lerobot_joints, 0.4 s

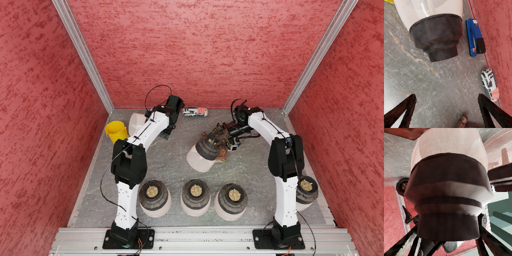R joints 13 127 109 -72 -66 100, 376 -47 170, -22 89 -39, -97 -17 18, 76. L joints -21 120 108 -54 -23 -86, 488 186 140, 48 22 -85, 85 -37 38, 94. Camera -116 59 882, 62 -1 -78, 0 -100 1
{"right_j1.pos": 13.4, "right_j2.pos": 127.0, "right_j3.pos": 108.8, "right_j4.pos": -72.2, "right_j5.pos": -66.4, "right_j6.pos": 99.5, "right_grip.pos": 80, "left_j1.pos": -21.2, "left_j2.pos": 119.6, "left_j3.pos": 108.3, "left_j4.pos": -54.2, "left_j5.pos": -22.8, "left_j6.pos": -86.0, "left_grip.pos": 100}

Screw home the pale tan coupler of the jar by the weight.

{"right_j1.pos": 4.5, "right_j2.pos": 119.7, "right_j3.pos": 104.4, "right_j4.pos": -68.4, "right_j5.pos": -72.0, "right_j6.pos": 97.5, "right_grip.pos": 62, "left_j1.pos": -18.9, "left_j2.pos": 122.2, "left_j3.pos": 111.3, "left_j4.pos": -56.5, "left_j5.pos": -24.0, "left_j6.pos": -92.8, "left_grip.pos": 100}
